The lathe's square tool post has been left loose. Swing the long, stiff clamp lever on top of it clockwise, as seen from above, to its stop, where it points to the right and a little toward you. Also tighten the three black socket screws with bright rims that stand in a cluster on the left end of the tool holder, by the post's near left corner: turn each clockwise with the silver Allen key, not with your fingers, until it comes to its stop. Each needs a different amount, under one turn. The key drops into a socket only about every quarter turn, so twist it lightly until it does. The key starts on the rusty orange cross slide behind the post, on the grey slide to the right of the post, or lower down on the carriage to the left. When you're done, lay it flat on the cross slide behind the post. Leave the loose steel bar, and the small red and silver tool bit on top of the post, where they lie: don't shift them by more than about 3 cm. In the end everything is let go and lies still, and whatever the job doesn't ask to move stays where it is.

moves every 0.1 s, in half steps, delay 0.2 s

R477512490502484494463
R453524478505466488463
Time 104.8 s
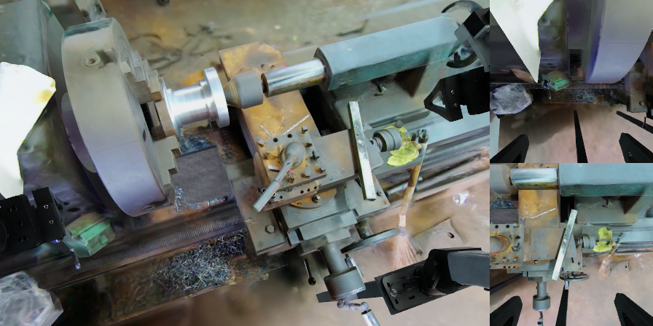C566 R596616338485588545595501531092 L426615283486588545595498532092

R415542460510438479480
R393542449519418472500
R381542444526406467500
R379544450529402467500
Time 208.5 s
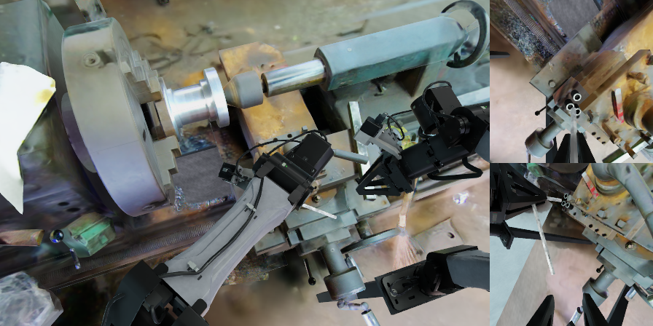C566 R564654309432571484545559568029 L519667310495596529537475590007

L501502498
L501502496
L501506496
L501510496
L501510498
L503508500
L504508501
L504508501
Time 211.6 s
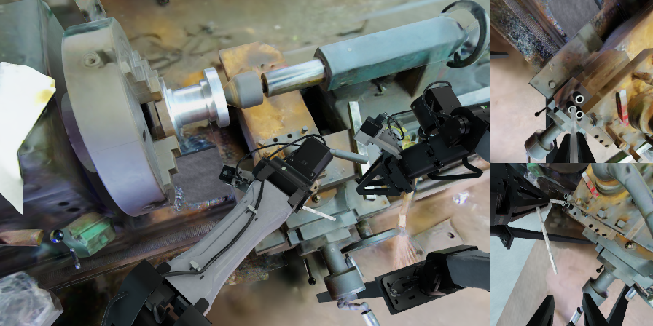C566 R564654309432571484545559567029 L519669309495595529538474589007

L496524480489546509494
L494522479488550511494
L493522481488560511494
L490522481487568512494
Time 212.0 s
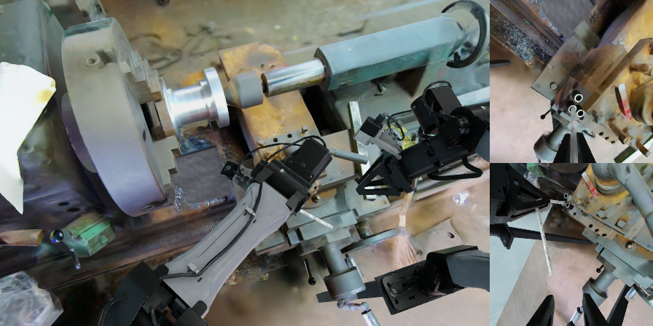C566 R564654309432571484545559567029 L519669309497595531552475582007

L489522482484574512494
L490522481481576513494
L490522481479578511494
L490520481479578511494
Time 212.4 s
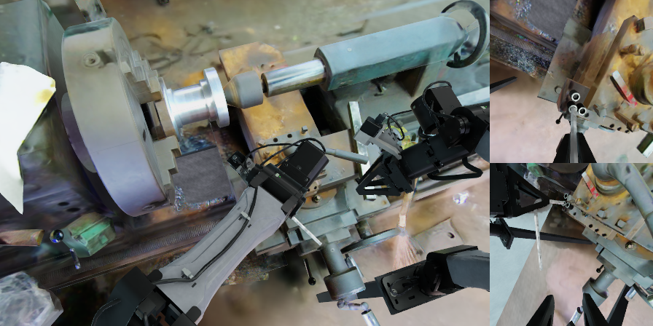C566 R564654309432571484545559567029 L519669309499595532573479565007

L489522479479578511494
L489520479478578513494
L487520481478580513494
L487520481478580513494
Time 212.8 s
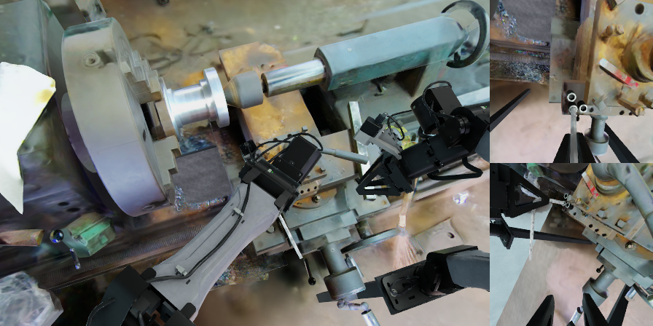C566 R564654309432571484545559567029 L518669309503596529592485537007

L489518485481578513494
L492518488483578514494
L492516488482558511494
L493516486483538507494
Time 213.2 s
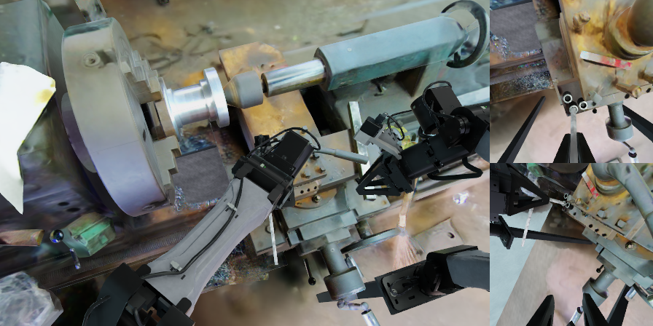C566 R564654309432571484545559567029 L518670310508596525600491504007

L493514486483522504494
L493512486485514502494
L493512486485508502494
L493512486485506502494
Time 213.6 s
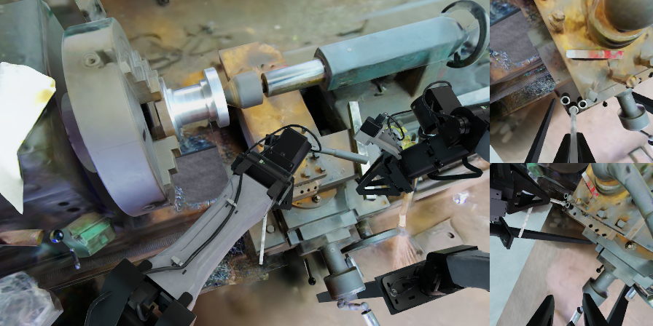C566 R564654309432571484545559567029 L518670310508597523599495486007

L493512486486504501494
L493512483489504501494
L493510483490502502494
L495510485492500503494
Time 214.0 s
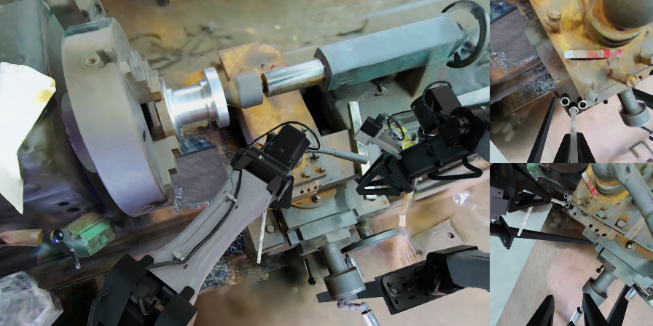C566 R564654309432571484545559567029 L518671310510598520598494483007

L495510485492500503494
L495508485492500503494
L495510485493500502494
L495508485493500502494
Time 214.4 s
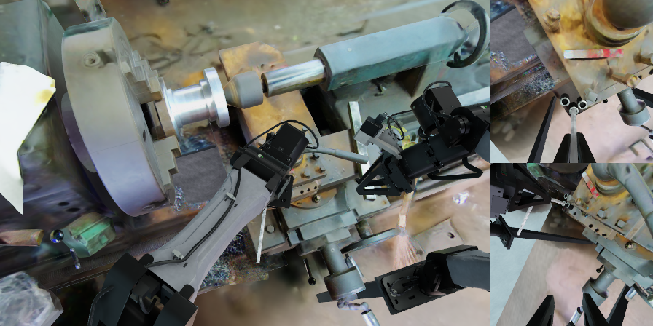C566 R564654309432571484545559567029 L518671310510598519598494483007

L493506486496530505494
L494504489498560509494
L492504491499584510494
L491504489501598511494
L489504491502606513494
